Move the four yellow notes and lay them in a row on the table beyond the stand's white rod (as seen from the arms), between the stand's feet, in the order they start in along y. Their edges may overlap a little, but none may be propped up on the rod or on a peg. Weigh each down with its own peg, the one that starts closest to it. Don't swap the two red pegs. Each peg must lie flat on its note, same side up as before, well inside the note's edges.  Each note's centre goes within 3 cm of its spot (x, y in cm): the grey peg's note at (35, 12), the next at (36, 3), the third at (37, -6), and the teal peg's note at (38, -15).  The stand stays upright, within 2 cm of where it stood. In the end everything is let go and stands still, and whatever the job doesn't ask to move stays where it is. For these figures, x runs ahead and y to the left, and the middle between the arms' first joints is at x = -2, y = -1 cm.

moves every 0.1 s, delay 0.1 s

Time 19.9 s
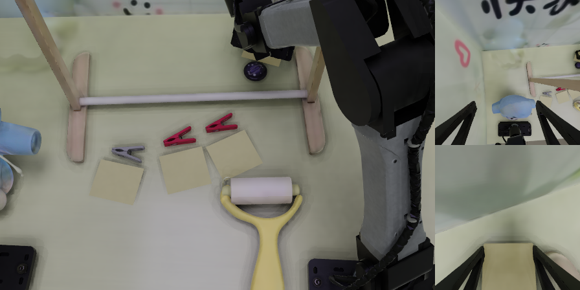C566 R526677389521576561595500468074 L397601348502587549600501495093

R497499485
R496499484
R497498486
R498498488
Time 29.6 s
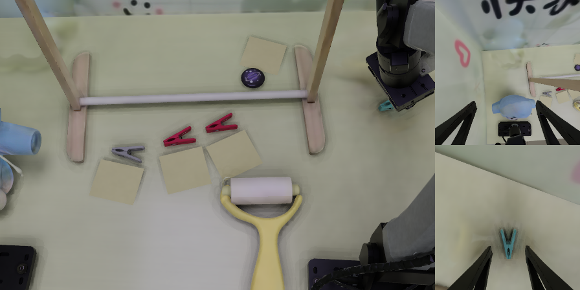C566 R581671351537592514538499407053 L397601348502587549600501495093

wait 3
R499506499
R499510499
R498513498
R498514497
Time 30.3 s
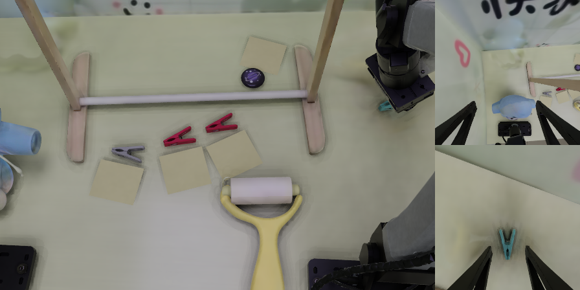C566 R581672351537592513538498407053 L397601348502587549600501495093

R498512497
R498511498
R498511499
R498513498
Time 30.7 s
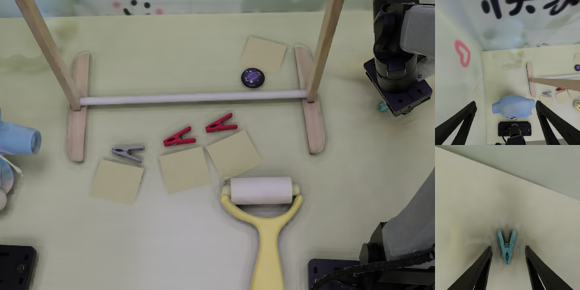C566 R581674350537592513537498407053 L397601348502587549600501495093

R498512498
R498509498
R498505498
R498504498
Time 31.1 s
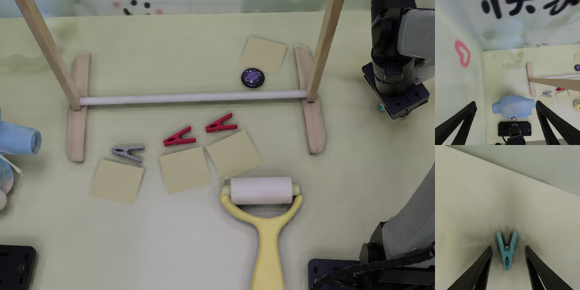C566 R581677351537592513537498407053 L397601348502587549600501495093

R498504497
R498503498
hold
hold
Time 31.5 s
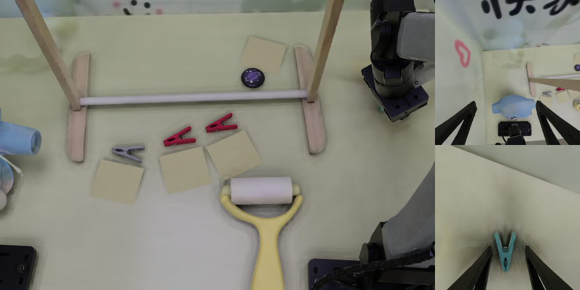C566 R581678350537592513537498407053 L397601348502587549600501495093

hold
hold
hold
R500500499500499500472
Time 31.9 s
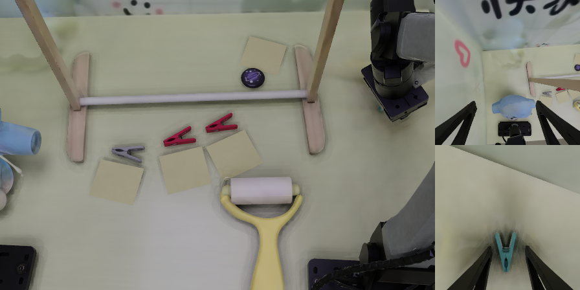C566 R581678350537592513537498407053 L397601348502587549600501495093

R500500499500499500472
R500499500500499500486
hold
hold
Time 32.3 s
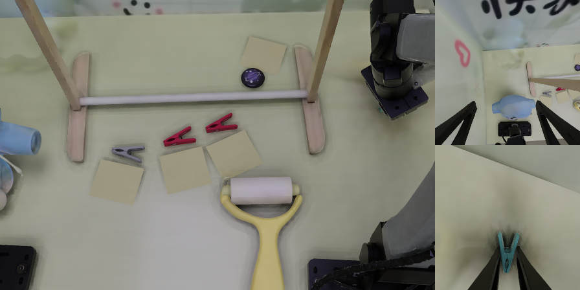C566 R581678350537592513537498407025 L397601348502587549600501495093

hold
R500498500500499500492
R500498500500499500492
R500498500500500500488
R500498501500500500491
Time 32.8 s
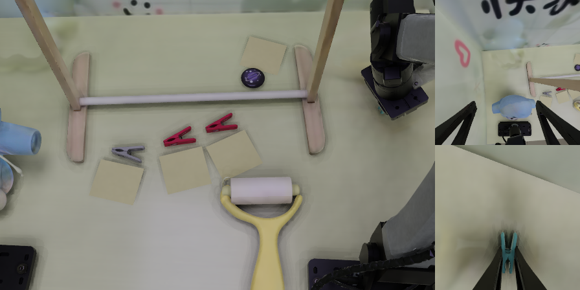C566 R581678350537592513538498407018 L397601348502587549600501495093

R500489501501500500494
R500479502501500500494
R499463497501496500494
R498450494502493500504
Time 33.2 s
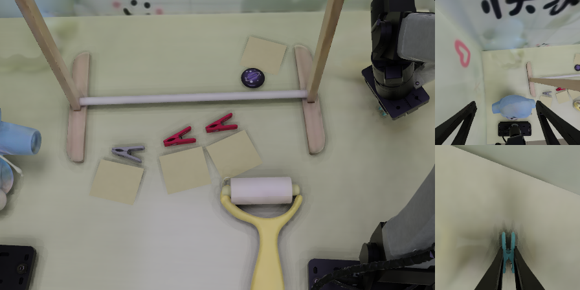C566 R581676349537592513538498408017 L397601348502587549600501495093

R494451479501491500500
R490458466499490500500
R483477457497491500500
R477494452494492500500
